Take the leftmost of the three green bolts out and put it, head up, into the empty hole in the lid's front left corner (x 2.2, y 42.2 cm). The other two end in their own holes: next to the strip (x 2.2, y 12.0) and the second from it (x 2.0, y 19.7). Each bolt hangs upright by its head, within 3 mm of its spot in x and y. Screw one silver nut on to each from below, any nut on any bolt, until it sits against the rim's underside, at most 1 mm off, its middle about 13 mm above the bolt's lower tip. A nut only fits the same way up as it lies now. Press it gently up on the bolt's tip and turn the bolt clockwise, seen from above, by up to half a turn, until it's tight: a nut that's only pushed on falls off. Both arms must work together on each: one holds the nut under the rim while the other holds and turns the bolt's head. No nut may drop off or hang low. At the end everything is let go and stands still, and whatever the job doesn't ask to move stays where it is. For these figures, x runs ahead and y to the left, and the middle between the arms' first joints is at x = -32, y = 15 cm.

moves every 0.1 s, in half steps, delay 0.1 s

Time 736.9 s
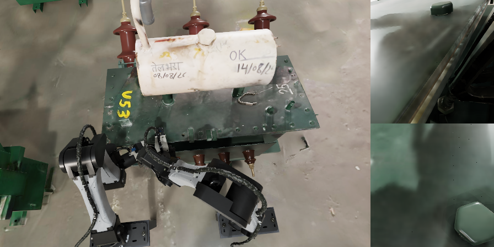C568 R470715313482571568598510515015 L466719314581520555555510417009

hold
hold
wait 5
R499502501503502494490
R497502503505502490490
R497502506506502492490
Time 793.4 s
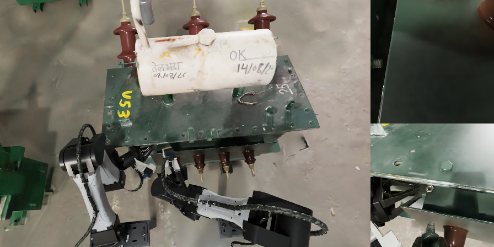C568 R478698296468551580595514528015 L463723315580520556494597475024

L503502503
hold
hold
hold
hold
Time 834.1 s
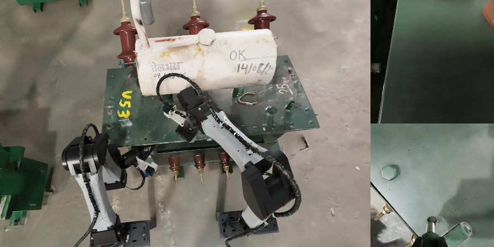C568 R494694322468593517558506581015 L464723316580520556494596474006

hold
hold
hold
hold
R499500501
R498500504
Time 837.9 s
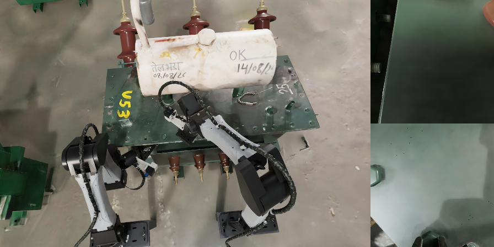C568 R494702322467593517558505581016 L464723316580520556494596474006

R500500500500500500507
hold
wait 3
R500490500
R500480500
R501466499
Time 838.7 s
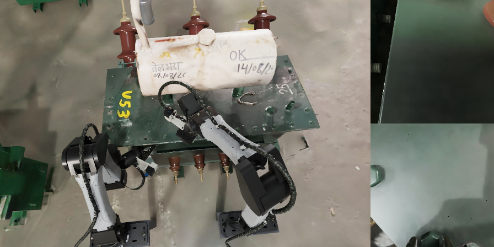C568 R494702322467593517558505581024 L464723316580520556494596474006

R500452497
R498444491508498509500
R496438484516498518500
R497438473520498525500
R494440470524498529500
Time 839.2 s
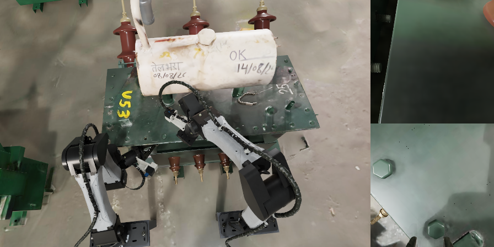C568 R495699320465592518558506582024 L464723316580520556494596474006

R487446474525498531500
R484452477527498532500
R481454476528498534500
R478454476529498535500
R474454475529496535500
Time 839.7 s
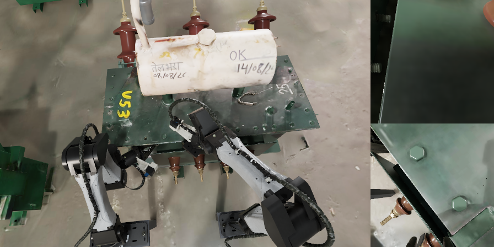C568 R496695311452584527556505583024 L464723316580520556494596474006

R473456476531496537500
R474460478531498537500
R476462476531498537500
R475464482529498535500
R475462488528498534500
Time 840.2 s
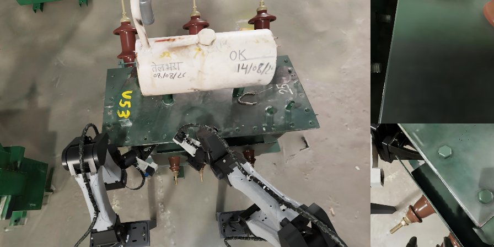C568 R495695303439571535554504584024 L464723316580520556494596474006

R476462495525500531500
R480460502523500525500
R481462506520500522500
R483466505520500522500
R485472498519498521500
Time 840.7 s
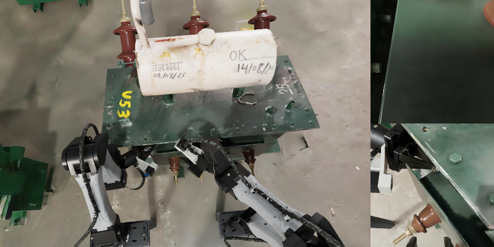C568 R493696300432561541553503585024 L464723316580520556494596474006

R486474494519498521500
R486470499519498521500
R486464505518500519500
R485462508515500516500
R485460511512500513500
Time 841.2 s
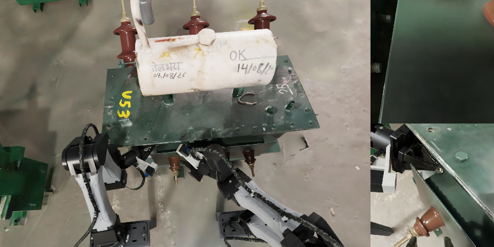C568 R493697298428555543552502585024 L464723316580520556494596474006

R488464508511500512500
R490468507509500510500
R490468507511500509500
R491470505511500509500
R491470505510500508500
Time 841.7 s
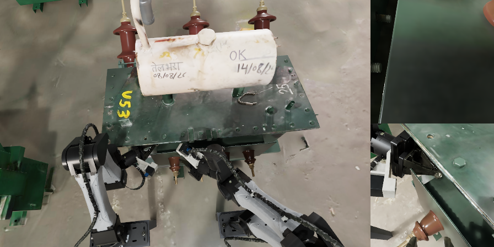C568 R492696298427553544552502585024 L464723316580520556494596474006

R491472505508500509500
R491472505508500509500
R491472505508500509500
R491472505510500508500
R493474504510500508500
R493474504510500508500
R494474505508500509500
R493472507508500509500
R493472507510500508500
R493472507508500506500
R493472507508500506500
R493474507508500506500
R493474507508500506500
R493472507508500506500
R493472507508500506500
R493472507508500506500
R493472507508500506500
R493472507508500506500 L496500496
R495476507508500506500 L492500491
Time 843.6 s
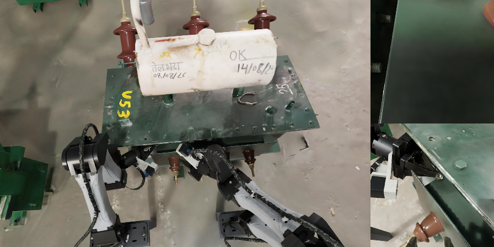C568 R492695298427552544552501586024 L464723316580520556494596474006

R495482507505500506500 L489498488
R495486507 L488498490
R497488506 L486498488
R497490506 L485498487
R497490506 L485498484
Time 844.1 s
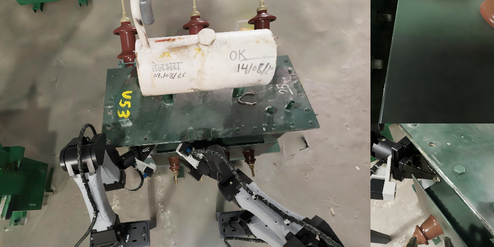C568 R492694298426550544552501586024 L463723315580519556494597475006

R497490506 L488498487
R497490506 L491496487
R497490506 L489492488
R497492506 L488488487
R498494504 L489486491507502499494
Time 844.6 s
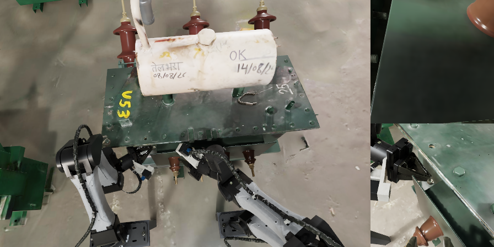C568 R491693298425550545551500586024 L460725313579521557495596472006

R497496503 L491484490507502499494
R499496501 L492482488507502499494
L488482487508502500494
L492482491508504500494
L490480492508504500494
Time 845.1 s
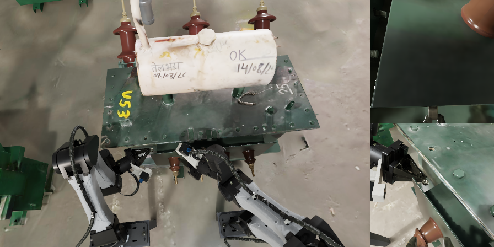C568 R491693299425549545551500586024 L458725310579522558495595470006

L492480491507504499494
L488480487506502497494
L492482488506502497494
L494482487506502497494
L495482488506502497494
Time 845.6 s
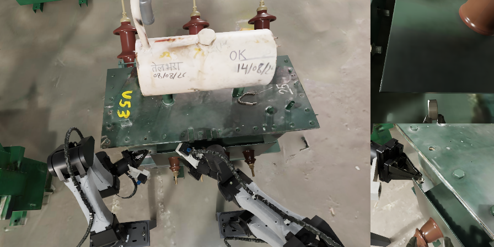C568 R491693299425549545551501586024 L456724309578521559496595470006

L491480487506502497494
L491480490507502499494
L492478488507500499494
L494480484504500499494
L494480481503500497494
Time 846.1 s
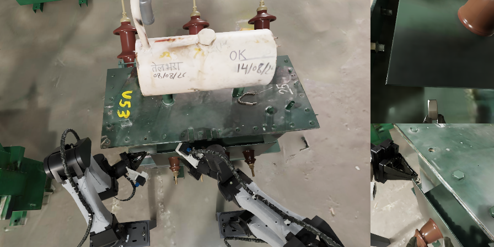C568 R491692299425548545551500586024 L455724306577521560498595469006

L495478491
L495478491504502499494
L498480489503500497494
L498480486
L498480483501498499494
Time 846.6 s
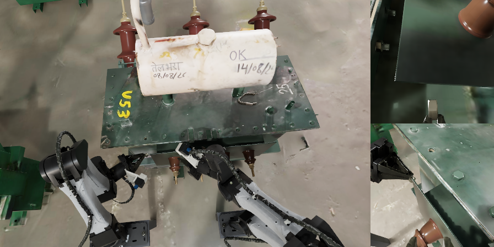C568 R491692299425548545551500586024 L453723304576522561499595467006

L496476487501498499494
L496476493
L496478493503498500494
L496482490501496501494
L496484490
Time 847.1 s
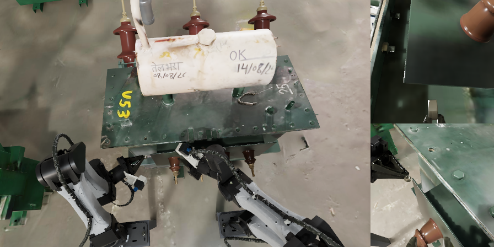C568 R491693299425549545551500586024 L453720301575522562500594466006

L494488497
L494492503
L496492504
L496492504
L496492504
L496492504
L496492504
L497492503
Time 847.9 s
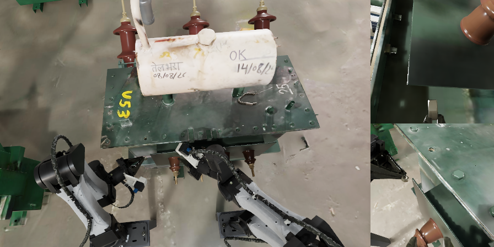C568 R491693299425549545551500586024 L453720300575523563500594466006

L496494501
L497496500
hold
hold
hold
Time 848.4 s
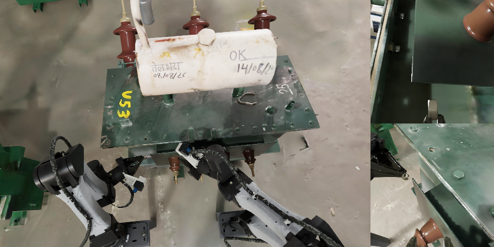C568 R491693299425549545551500586024 L453719301574522563500594467006

L503490494499498501494
L503480492497496503494
L505474487497494503494
L505474487496492504494
L505482490493492504494
L502482496493492504494
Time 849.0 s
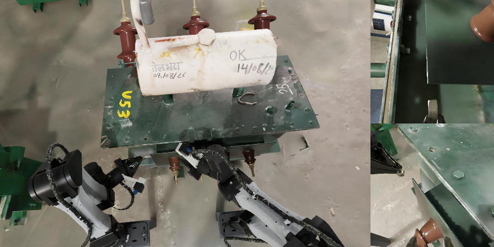C568 R491693299425549545551500586024 L453714299571524566498595468006

L503482503494494503494
L503484506494494503494
L504486504494494503494
L506486503491494502494
L507488502491496502494
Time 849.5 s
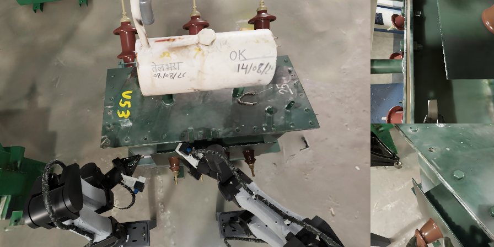C568 R491693299425549545552500586024 L452708300567526570495595470006

L507490499490496501494
L510496496489496499494
L510496493487496501495
L513496494487496501494
L510494493489496502494
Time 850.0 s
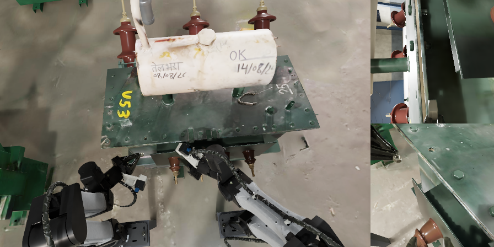C568 R491693299425549545552500586024 L453703300564528571492595470006

L512500492487496501495
L512502489486496502494
L512500492486494502495
L510496493489494502494
L511492498490492504494
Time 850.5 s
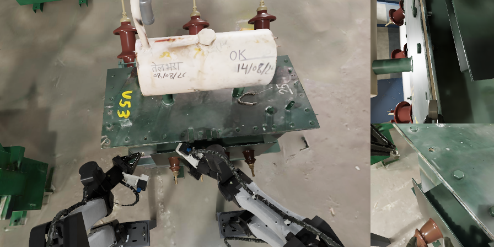C568 R491693299425549545552500586024 L454700300561532572488594469006

L511486501488490505494
L512478508491490505495
L508474515493488507495
L507478529493484507494
L508478539494482505495
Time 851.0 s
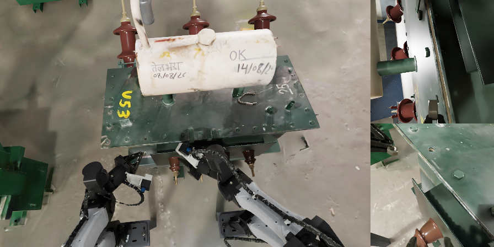C568 R491693299425549545552500586024 L457695299557536574485593467006

L512480554496478504495
L512476567498472504495
L511476574503472503495
L505470577508474503495
L499474576511476501495
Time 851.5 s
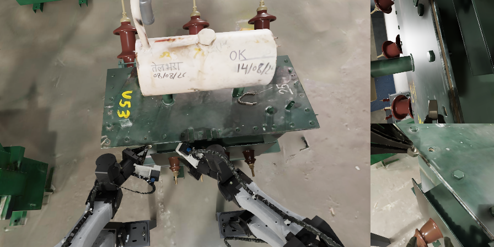C568 R491693299425549545552500586024 L461696306548543576483590460006

L502476574514480501495
L504474558514486498495
L506474551514490498495
L508472550516494496495
L512478549516496496495
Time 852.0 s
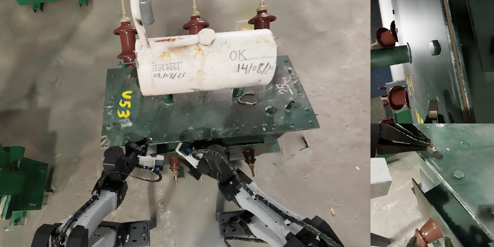C568 R491693299425549545552500586024 L461698314540545580485589458006

L512478540514496498495
L514476536516498496495
L512474537516498496495
L511480539513498496495
L512482537513500496495
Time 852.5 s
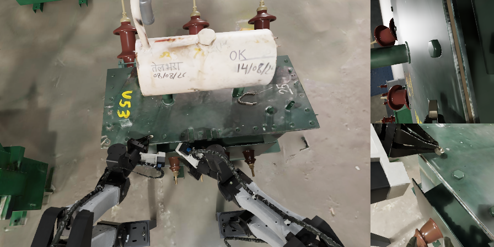C568 R491693299425549545552500586024 L461700317539544581484590458006

L513478535513500496495
L513476529513500496495
L513472526513500496495
L512472525512500495495
L510474523512500495495
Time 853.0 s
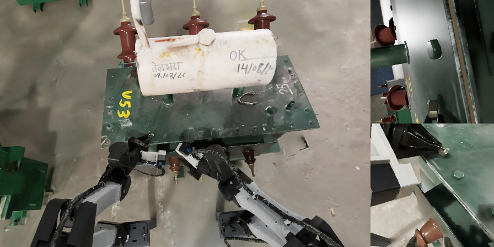C568 R491693299425549545552500586024 L461701319539544581484590459006

L510476523512500495495
L510476523510500496495
L510478520510500496495
L510478520510500496495
L510478520510500496495
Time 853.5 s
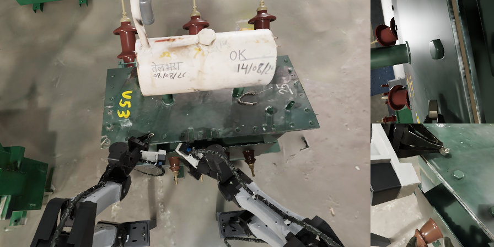C568 R491693299425549545552500586024 L462700319539543581485590460006

L510478520510500496495
L510478520510500496495
L510478520510500496495
L508480517507500496495
L506482516507500496495
L506484516506500497495
L506484513506500497495
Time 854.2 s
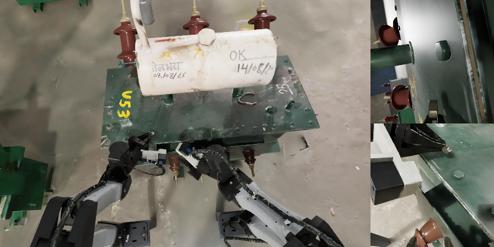C568 R491693299425549545552500586024 L462699320539542582485591461006

L506484513506500497495
L506486513506500497495
L506486513506500497495
L506486513506500497495
L506486513506500497495
L506486513506500497495
L505488512
L504490507
L501494504
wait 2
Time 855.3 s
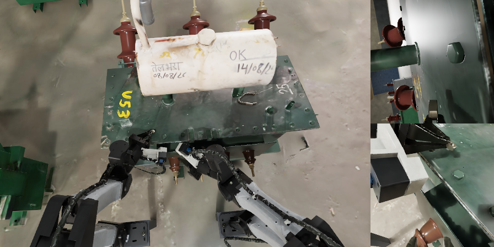C568 R491693299425549545552500586024 L463698322540539583486592463006

L501504501
L501510504
L503516506
L501516504
L501510504
L501508501
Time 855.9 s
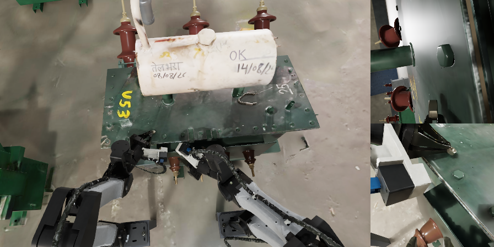C568 R491693299425549545552500586024 L463701322540540583486592462006

L501508501
L501512499
L499514496
L500514494
L499516493
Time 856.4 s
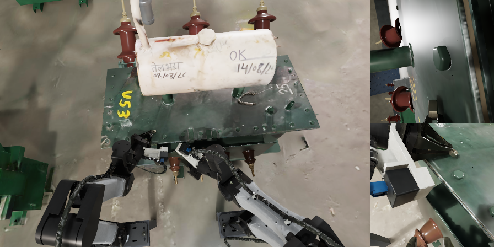C568 R491693299425549545552500586024 L463702323540539583486592464006

L499518490
L498522489
L499520487
L498520486
L496520484493500501495
